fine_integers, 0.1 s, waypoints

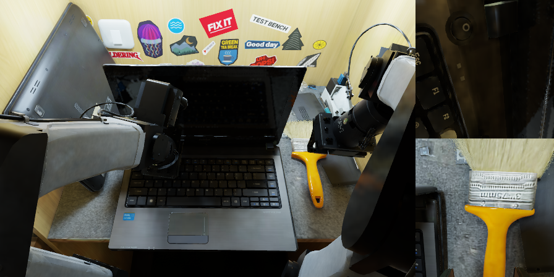R 278 -241 87, 31 13 -94, 0 -99 -14, 45. L 303 69 38, 54 -9 -84, 83 -13 55, 0. Camera -80 -2 550, 64 -1 -77, -1 -100 1
27839,-24079,8725,-29623,361,-4779,4498,30315,6879,3791,20169,17224,5134,0

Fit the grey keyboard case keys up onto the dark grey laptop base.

28329,-25887,9046,-31092,-1363,-3756,4592,29008,7429,1622,20938,17483,4714,0
